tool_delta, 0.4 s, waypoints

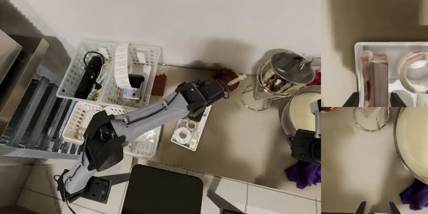R 323 467 70, 9 91 40, 98 0 -20, 26. L 55 639 220, 2 97 25, 91 9 -41, 38. Camera 671, -9 93 35, 100 10 0

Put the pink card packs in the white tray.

R500500500500500500501 L504495432499499499541
